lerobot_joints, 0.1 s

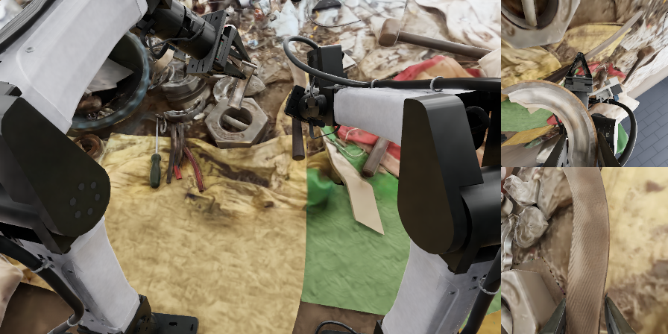R joints 14 118 78 -9 -5 29, 512 -64 65, 61 25 -75, -9 -92 -38, 33. L joints -7 114 115 -66 36 -81, 445 56 244, 27 -62 -74, 84 -23 50, 26. Camera 50 -8 570, 49 8 -87, 8 -100 -4
{"right_j1.pos": 14.1, "right_j2.pos": 118.4, "right_j3.pos": 78.2, "right_j4.pos": -9.0, "right_j5.pos": -4.8, "right_j6.pos": 29.2, "right_grip.pos": 36, "left_j1.pos": -6.9, "left_j2.pos": 114.2, "left_j3.pos": 115.2, "left_j4.pos": -66.2, "left_j5.pos": 36.0, "left_j6.pos": -81.2, "left_grip.pos": 28}

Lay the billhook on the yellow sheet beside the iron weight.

{"right_j1.pos": 13.7, "right_j2.pos": 120.1, "right_j3.pos": 75.8, "right_j4.pos": -8.0, "right_j5.pos": -2.0, "right_j6.pos": 30.3, "right_grip.pos": 0, "left_j1.pos": -5.6, "left_j2.pos": 116.5, "left_j3.pos": 114.5, "left_j4.pos": -66.2, "left_j5.pos": 42.8, "left_j6.pos": -83.8, "left_grip.pos": 0}
